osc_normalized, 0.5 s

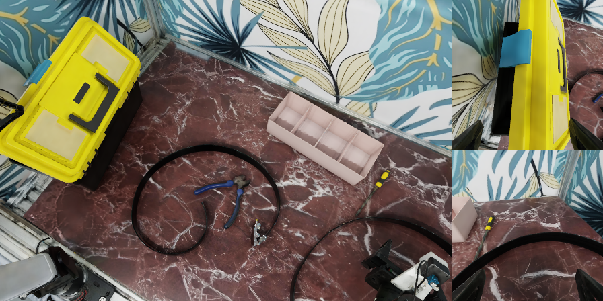R 385 -326 103, 91 -23 -33, -23 -97 5, 93. L 218 483 315, 63 7 -77, 24 -96 11, 89. Camera 166 -20 748, 36 21 -91, 48 -88 -1

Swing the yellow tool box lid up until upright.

[0.000, 0.000, 0.000, 0.000, 0.000, 0.000, -1.00, 0.047, 0.026, 0.012, 0.001, 0.023, -0.058, -0.90]
